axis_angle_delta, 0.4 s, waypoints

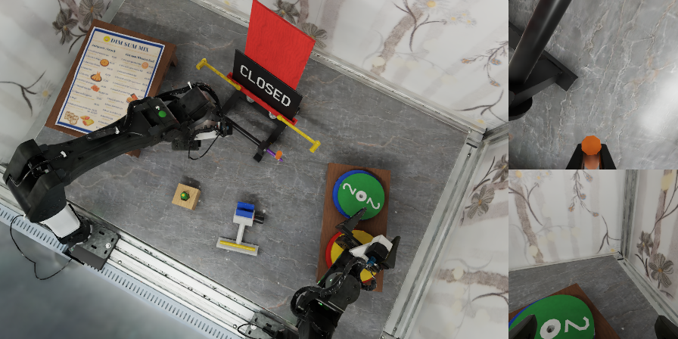R 350 -355 173, 97 -24 -7, -24 -97 -4, 95. L 365 148 88, 21 -3 -98, -87 -46 -17, 14. Camera 203 -118 1022, 16 9 -98, 46 -89 -1

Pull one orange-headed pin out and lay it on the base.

right position: 0.0 0.0 0.0
left position: -2.9 -0.3 -2.6; rotation: 0.67 0.59 -0.45 22.8; gripper: 0.0
